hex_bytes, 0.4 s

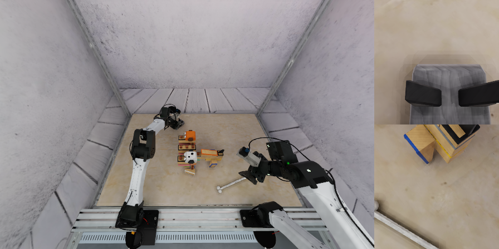R 277 574 230, -38 84 39, 60 -9 79, 83. L -78 751 663, 47 70 54, 76 0 -65, 72. Camera 784, 0 76 65, 100 0 0

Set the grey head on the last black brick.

80080080080080080016C7FB8017FA80080080038D
